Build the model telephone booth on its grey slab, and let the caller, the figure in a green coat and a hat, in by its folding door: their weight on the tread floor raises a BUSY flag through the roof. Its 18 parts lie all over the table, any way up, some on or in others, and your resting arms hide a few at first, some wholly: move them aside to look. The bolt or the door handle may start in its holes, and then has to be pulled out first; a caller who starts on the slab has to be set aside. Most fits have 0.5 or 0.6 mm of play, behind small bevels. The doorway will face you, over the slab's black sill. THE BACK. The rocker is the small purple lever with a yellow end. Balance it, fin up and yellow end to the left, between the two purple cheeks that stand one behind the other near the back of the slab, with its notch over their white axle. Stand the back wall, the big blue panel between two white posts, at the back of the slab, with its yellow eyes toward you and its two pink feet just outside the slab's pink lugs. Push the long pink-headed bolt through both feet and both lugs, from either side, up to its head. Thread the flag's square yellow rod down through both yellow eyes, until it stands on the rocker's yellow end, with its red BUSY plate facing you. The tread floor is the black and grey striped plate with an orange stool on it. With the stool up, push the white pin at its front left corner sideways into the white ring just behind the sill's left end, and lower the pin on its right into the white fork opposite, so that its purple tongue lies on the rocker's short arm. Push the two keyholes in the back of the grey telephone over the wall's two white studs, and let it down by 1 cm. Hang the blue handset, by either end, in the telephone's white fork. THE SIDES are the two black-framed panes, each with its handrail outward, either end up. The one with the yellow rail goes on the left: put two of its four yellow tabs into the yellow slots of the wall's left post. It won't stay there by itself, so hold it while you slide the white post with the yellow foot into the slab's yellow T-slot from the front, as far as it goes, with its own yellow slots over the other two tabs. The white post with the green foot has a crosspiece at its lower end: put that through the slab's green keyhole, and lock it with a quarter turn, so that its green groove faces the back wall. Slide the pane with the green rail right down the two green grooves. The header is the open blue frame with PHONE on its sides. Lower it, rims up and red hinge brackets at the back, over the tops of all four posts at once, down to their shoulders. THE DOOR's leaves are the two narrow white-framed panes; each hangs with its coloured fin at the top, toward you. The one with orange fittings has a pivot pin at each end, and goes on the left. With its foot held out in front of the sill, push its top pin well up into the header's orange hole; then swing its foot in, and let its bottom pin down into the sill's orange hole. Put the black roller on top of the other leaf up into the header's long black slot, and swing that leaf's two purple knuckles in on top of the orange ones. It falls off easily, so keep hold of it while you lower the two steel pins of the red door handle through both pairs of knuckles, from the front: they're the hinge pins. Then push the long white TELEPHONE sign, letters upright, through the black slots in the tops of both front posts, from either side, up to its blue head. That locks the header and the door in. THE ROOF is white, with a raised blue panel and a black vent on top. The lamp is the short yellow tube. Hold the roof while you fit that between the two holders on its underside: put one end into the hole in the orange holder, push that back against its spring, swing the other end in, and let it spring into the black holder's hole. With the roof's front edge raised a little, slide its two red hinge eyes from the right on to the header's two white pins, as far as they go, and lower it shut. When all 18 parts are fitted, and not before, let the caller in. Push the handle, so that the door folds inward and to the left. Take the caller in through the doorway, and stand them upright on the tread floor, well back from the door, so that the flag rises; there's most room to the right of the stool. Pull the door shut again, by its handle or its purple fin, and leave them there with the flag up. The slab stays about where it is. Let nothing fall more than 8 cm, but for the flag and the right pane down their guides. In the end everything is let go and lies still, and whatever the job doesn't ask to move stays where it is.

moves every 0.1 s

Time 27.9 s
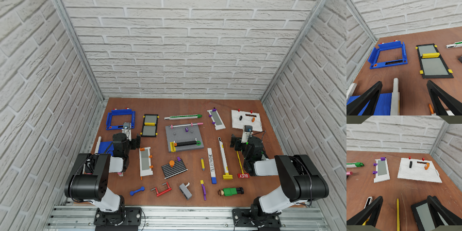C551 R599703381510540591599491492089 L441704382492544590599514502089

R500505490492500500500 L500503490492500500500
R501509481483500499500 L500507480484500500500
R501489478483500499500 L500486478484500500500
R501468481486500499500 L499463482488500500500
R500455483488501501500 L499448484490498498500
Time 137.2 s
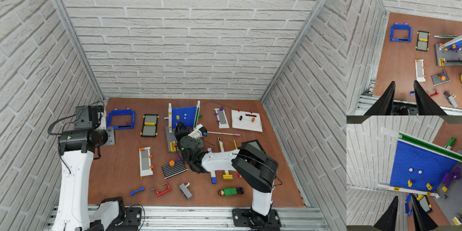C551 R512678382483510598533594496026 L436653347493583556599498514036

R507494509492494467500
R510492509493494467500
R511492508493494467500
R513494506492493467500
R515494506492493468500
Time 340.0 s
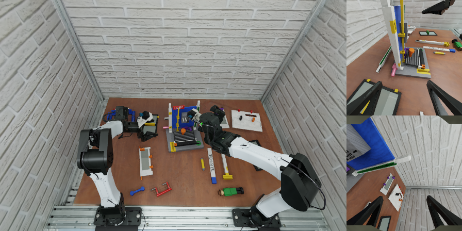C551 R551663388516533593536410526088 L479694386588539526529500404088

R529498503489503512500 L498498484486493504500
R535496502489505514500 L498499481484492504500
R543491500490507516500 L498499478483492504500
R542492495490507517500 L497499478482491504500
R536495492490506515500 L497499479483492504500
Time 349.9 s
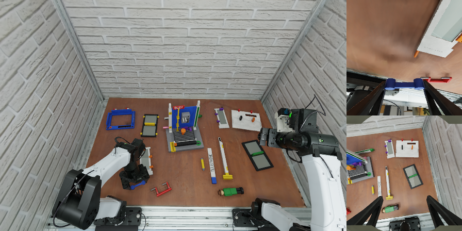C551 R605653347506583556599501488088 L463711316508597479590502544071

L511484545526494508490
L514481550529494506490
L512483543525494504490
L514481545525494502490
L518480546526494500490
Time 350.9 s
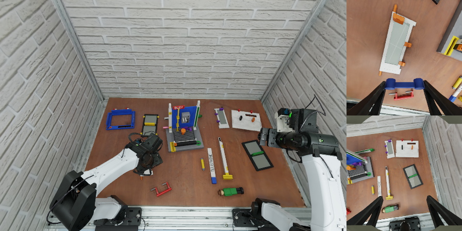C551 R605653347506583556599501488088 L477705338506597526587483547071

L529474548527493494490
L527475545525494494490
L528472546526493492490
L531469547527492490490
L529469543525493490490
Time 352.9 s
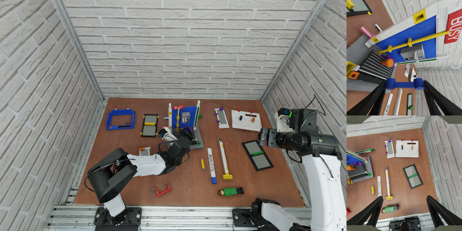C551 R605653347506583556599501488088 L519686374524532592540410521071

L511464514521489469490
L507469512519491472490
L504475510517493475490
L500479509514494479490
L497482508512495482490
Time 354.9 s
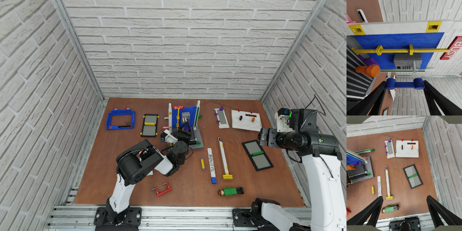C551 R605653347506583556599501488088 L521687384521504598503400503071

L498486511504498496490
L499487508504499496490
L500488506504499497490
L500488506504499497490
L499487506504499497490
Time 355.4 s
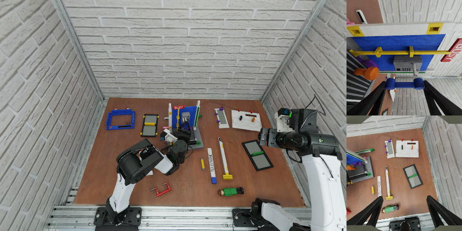C551 R605653347506583556599501488088 L521687385520504598503400503071

L499486506504499496490
L499487505504499497490
L500490503503499497490
L500494501
L500497500
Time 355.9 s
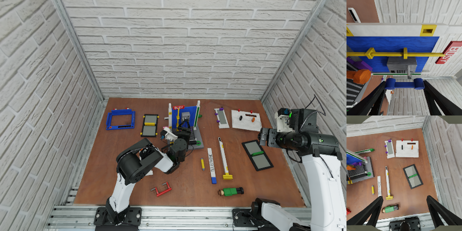C551 R605653347506583556599501488088 L521684386520500598499400500071

hold
hold
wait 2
L499501501500501501490
L498501502
L497501504
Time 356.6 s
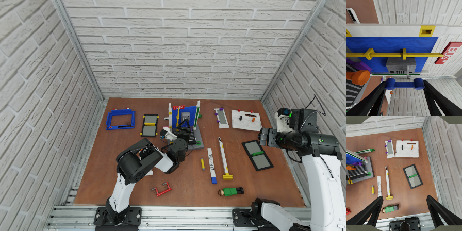C551 R605653347506583556599501488088 L521684386520499598499400500071

L497501504500502501490
L498501503
L500501503
L501501502
L501501501
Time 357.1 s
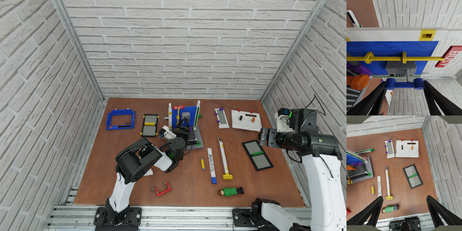C551 R605653347506583556599501488088 L519684388520499598500400500071

L501501501
L501501502
L501501502
L501500502
L501499502
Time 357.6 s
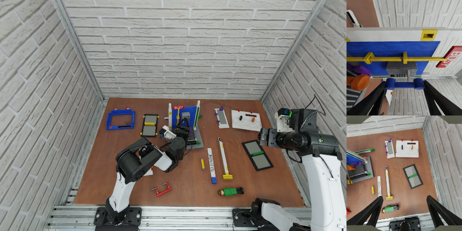C551 R605653347506583556599501488088 L520684388520500598500400500071

L501500502
L501500503
L501501502
L500501503
L499502503
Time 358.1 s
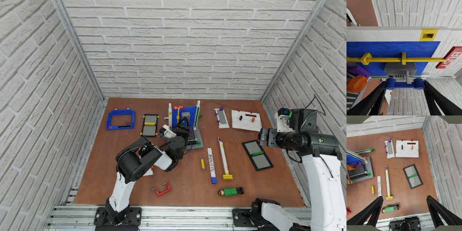C551 R605653347506583556599501488088 L520683389521499598499400499071

L500502502
L500502501
L501502500
L501502500
L500503500
L500502500
L500503500
L500502500
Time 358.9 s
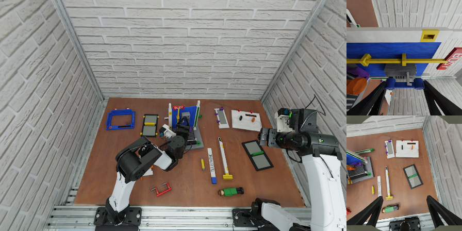C551 R605653347506583556599501488088 L520684390521499598500400499071

hold
hold
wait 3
L500500502
L499500505
L499501507
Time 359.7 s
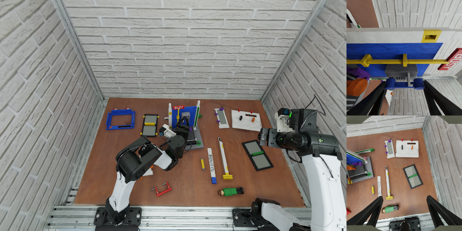C551 R605653347506583556599501488088 L519684390521500598500400500071

L499501507
L500504504
L501505502
L501506501
L501504501
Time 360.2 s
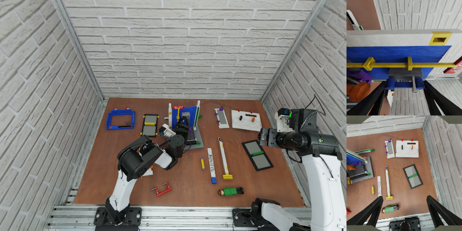C551 R605653347506583556599501488088 L519686392521501598501400500071

L501502500
hold
hold
L500502500
hold
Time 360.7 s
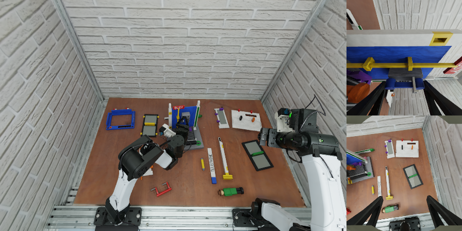C551 R605653347506583556599501488088 L519686392521500598500400500071

hold
hold
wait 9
L500501500
L500500500
L500500500500500501518
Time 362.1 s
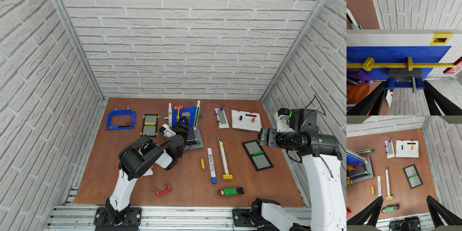C551 R605653347506583556599501488088 L519686392521499598500400499073

L500500500500500501518
L500500500500500500514
L500497500
L499495500
L499495500
L499496500
L499496500
L499496497
L498496495
L497496489
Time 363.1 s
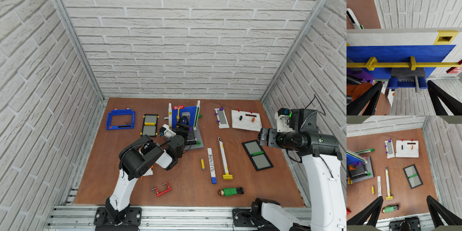C551 R605653347506583556599501488088 L519688392522501598501400500088

L496496483
L495495480
L494493480
L495493482
L495493486
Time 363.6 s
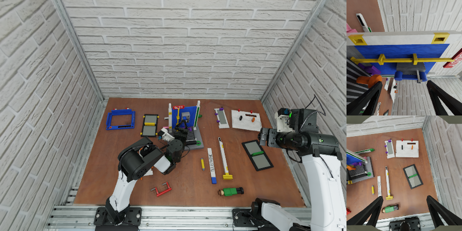C551 R605653347506583556599501488088 L518689387522502597502400501088

L497489488
L497486488503499497500
L497484487503499497500
L497485486503499497500
L497485489503499497500
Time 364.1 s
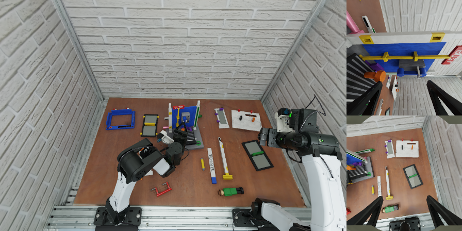C551 R605653347506583556599501488088 L517690383522503598503400502088

L497486492503499497500
L498486494503499497500
L498486495503499497500
L499486495503499497500
L499487495502500498500
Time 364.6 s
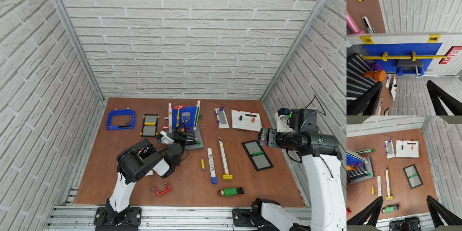C551 R605653347506583556599501488088 L516689383521501598502400501088

L499488496
L499493497
L500499499
L501503499
L500503500
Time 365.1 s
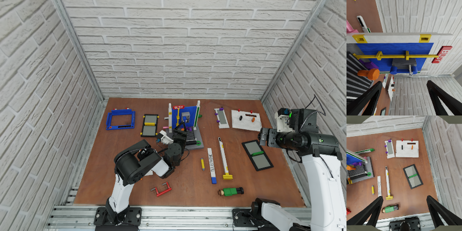C551 R605653347506583556599501488088 L516686382521499598500400499088

L500503500
L500503500
L500503500
L500502500
L500502501
L500502500
L500502501
L500502501
L500502500
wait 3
R495509504497500502500 L496504501497500508500
R490517508493500504500 L492506502494499516500
R484529512488499505460 L487501501493500520500
R479538514485498506460 L483493501494500521500
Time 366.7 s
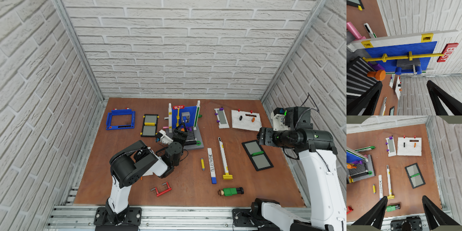C551 R602657350503586550599502490059 L514687381521507598513401504088

R480538512485499506469 L482492501494500519500
R479538509485499505489 L480494501494500521500
R478536508485499505494 L479495500493501522500
R477536506485499504500 L477495500493501521500
R476539503484499504500 L475492499493501521500
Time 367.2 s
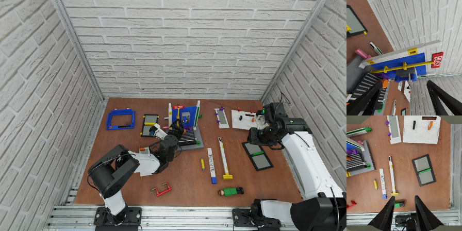C551 R594671354497595532600505493039 L506681382517516597535407510088

R475541499483498503500 L474493499492502522500
R476539497484499503500 L475494499492502521500
R476540494483499502500 L473494500492502522500
R476541491482499501500 L473492500492503522500
R477539490482498500500 L475489501493503520500
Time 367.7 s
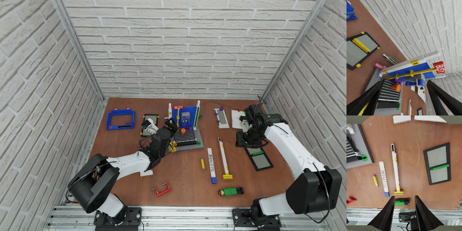C551 R585685354495599513600506496039 L494679381512529595557420517088

R478540486481498499500 L473485501492503520500
R478540483481498498500 L470484500491504521500
R483532483484499498500 L475488500492504518500
R484530484486499498500 L471489497491505519500
R485529485487499498500 L468490495489506522500
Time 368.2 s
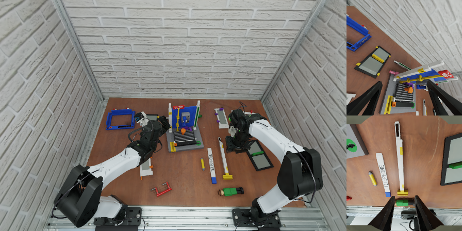C551 R578696352496600497600504500039 L484674381507540592573435522088

R486535486489498498500 L461488493487506523500
R487540486489498498500 L459484490486507523500
R493531488492499499500 L472489490489507517500
R497525487493500499500 L473493486487508517500
R501521483493501498500 L470495482485509517500
